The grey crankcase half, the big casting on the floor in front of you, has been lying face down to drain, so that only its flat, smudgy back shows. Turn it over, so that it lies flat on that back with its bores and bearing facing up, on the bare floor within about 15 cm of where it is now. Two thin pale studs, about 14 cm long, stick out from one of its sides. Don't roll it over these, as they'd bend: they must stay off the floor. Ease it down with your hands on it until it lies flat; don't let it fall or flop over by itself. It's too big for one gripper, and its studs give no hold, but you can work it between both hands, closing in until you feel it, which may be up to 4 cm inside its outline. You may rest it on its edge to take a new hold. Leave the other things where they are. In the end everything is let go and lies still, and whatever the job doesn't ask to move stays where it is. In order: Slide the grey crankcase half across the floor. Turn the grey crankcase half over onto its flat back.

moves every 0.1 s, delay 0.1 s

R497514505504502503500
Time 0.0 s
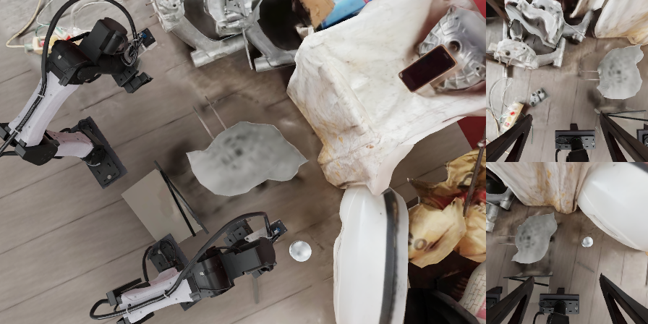C583 R510788240540587531559501419092 L432789349537589526556501417092

R495528510507503506500
R494528511508503507500
R491528513510504508500
R491529516513505508500
R489532517514505510500
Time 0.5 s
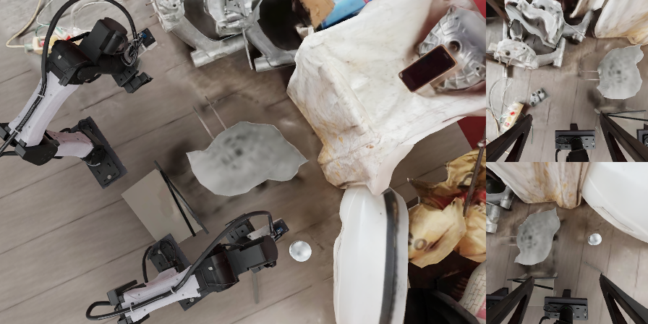C583 R509800242534588534555511417092 L432789349537589526556501417092

R488534518514505511500
R488535519515506511500
R487532518515506511500
R486532519515505512500
R486532520516505512500
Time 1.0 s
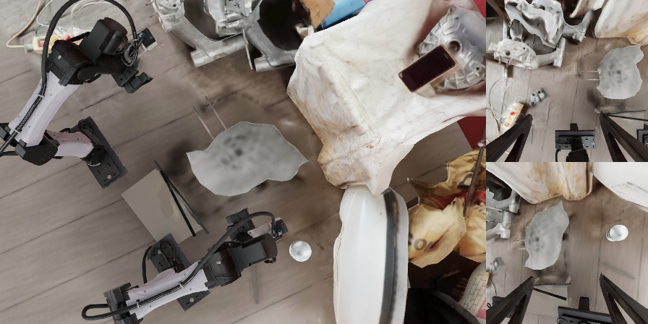C583 R506817247526586545546530416092 L432789349537589526556501417092

R487530519515505512500
R486530519515505513500
R486530520516505513500
R486527518514505512500
R485529518514505513500
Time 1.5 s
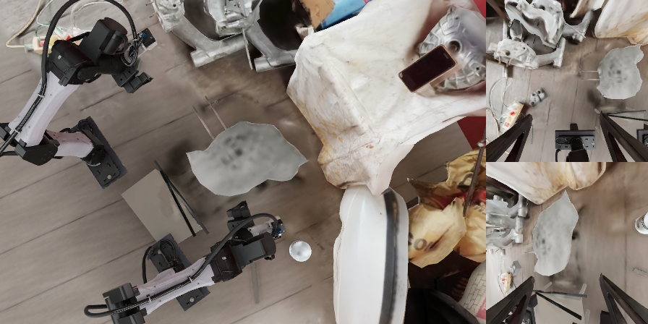C583 R503832253519580557534549420092 L432789349537589526556501417092

R487531520515505514500
R486528516513504514500
R484530516514505517500
R485530519516505516500
R485525515513504515500
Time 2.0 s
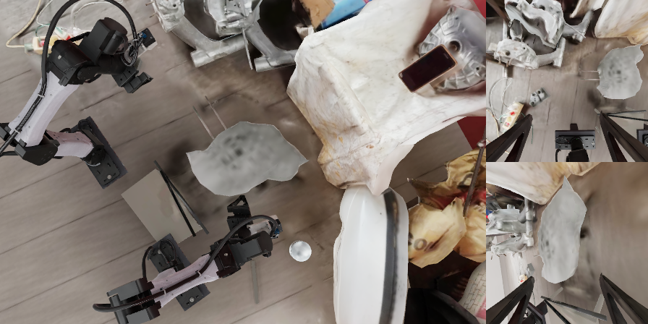C583 R501845260515571569522566428092 L432789349537589526556501417092

R482526514512504517500
R486522515513504514500
R484523514512503515500
R485516509508502514500
R487511508507502512500
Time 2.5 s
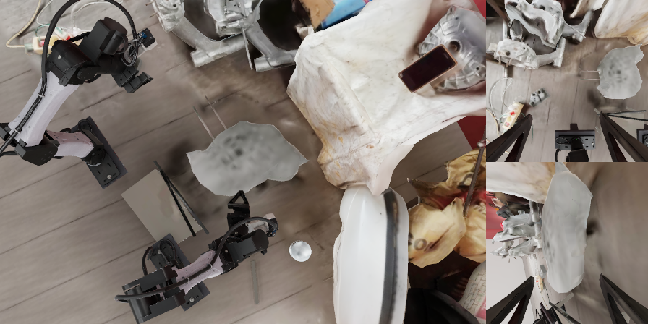C583 R497856265510561578507578438092 L432789349537589526556501417092

R490509509507501509500
R489511509506501509500
R488511507505501509500
R490508506505501507500
R491508506505500507500
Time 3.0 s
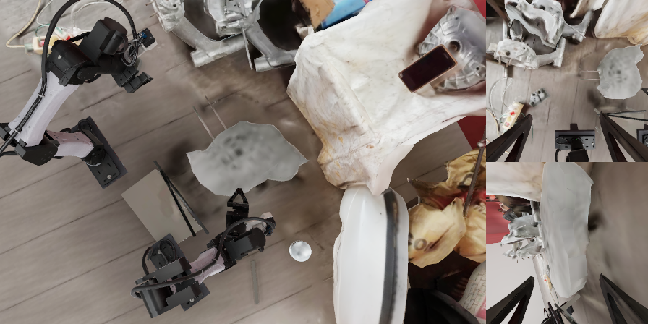C583 R495860267509556582499583444092 L432789349537589526556501417092

R491508506504500507500
R491508505504500507500
R492505504504500505500
R493503503502499504500
R493501503502499503500
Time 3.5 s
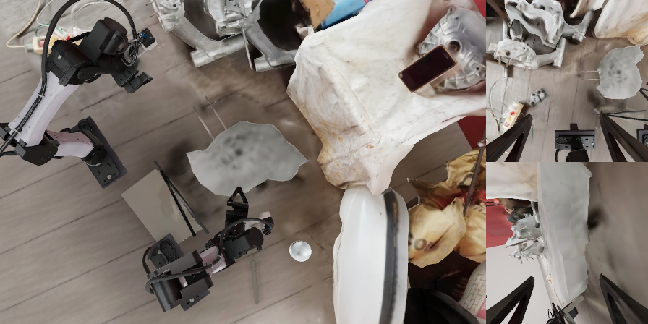C583 R494863269508553584494585447092 L432789349537589526556501417092

R495500503502498502500
R495500502
R495500502
R496499502
R496500502
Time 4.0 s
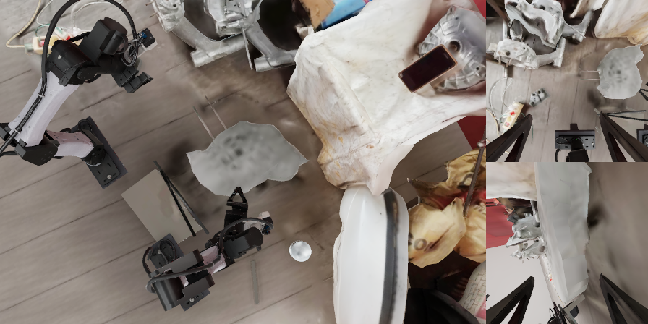C583 R494863269507553585493585448092 L432789349537589526556501417092

R496500502
R496500502
R497500502
R497500502
R497499502
R498498502
R498498502
R498498502
R498498502
R498498502
R499499501
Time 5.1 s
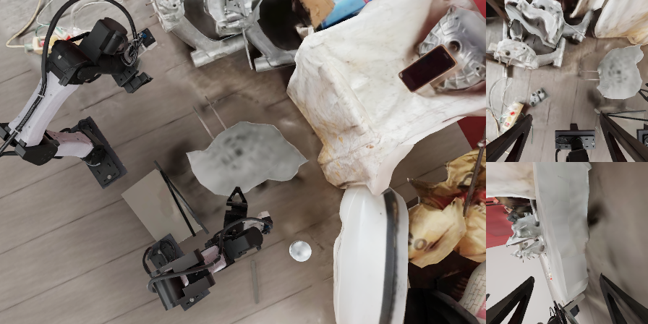C583 R493864269506552585492585448092 L432789349537589526556501417092

hold
hold
hold
hold
hold
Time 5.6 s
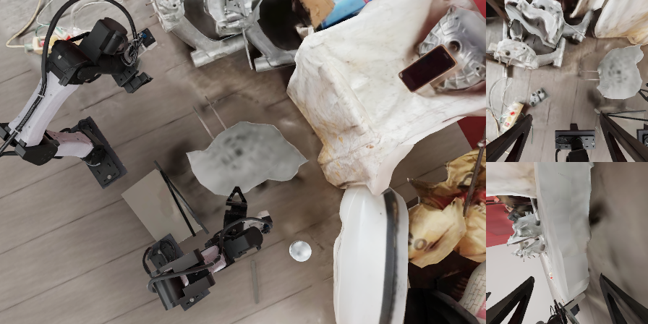C583 R493863269505552585493586449092 L432789349537589526556501417092

hold
R499507511499505500500
R498513521499509499500
R496516515497510504500
R500521509494514507500
R507517511496515504500
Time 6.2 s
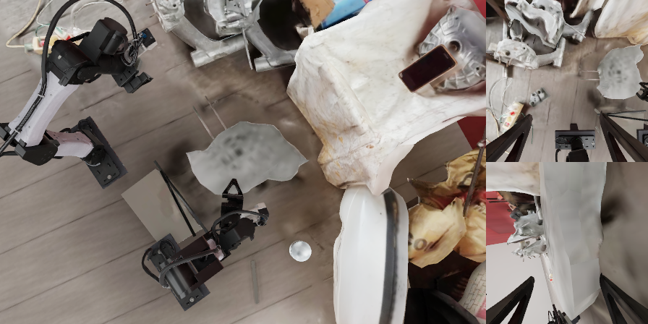C583 R491864276507549587496587452092 L432789349537589526556501417092

R507516512496513503500
R508516508495513504500
R511511508496513501500
R513507510498512499500
R513505509498510499500
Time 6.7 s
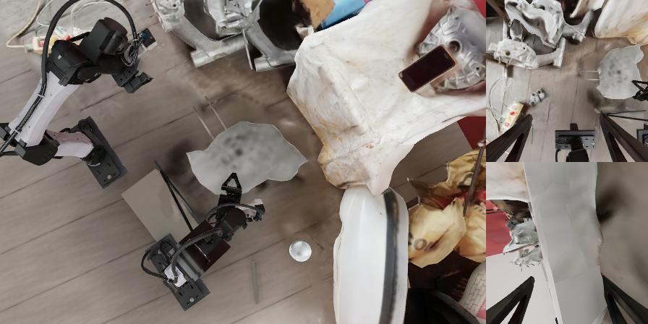C583 R490870281515552584488586450092 L432789349537589526556501417092

R514504508499509499500
R515501510500509498500
R514502511500508498500
R513501509499507498500
R514500508500507498500
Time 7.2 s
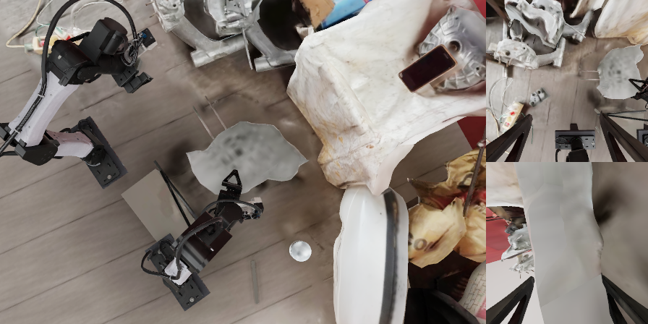C583 R490872284519553583484585449092 L432789349537589526556501417092

R513499506500506498460
R512499505500505498460
R511499504500504498460
R511499504500504498460
R510499504500504498460
